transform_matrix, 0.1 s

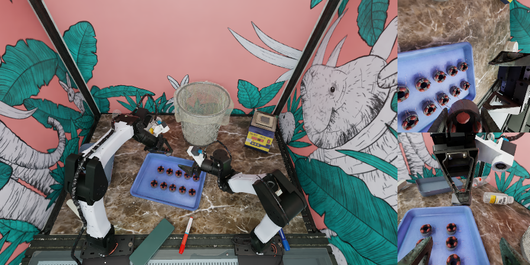R 319 6 167, 42 89 -16, 91 -42 6, 80. L 346 85 182, -6 -68 -73, -28 -69 67, 35. Camera -125 -23 900, 63 -4 -77, -1 -100 4
right matrix: 0.016 0.906 0.422 0.319 0.174 -0.418 0.891 0.006 0.985 0.059 -0.165 0.167; gripper: 0.080
left matrix: 0.958 -0.281 -0.060 0.346 -0.244 -0.687 -0.685 0.085 0.151 0.670 -0.726 0.182; gripper: 0.035

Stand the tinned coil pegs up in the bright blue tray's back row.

right matrix: 0.017 0.906 0.423 0.319 0.174 -0.420 0.891 0.006 0.985 0.058 -0.165 0.167
left matrix: 0.881 -0.469 -0.056 0.347 -0.421 -0.726 -0.544 0.122 0.215 0.503 -0.837 0.153; gripper: 0.022
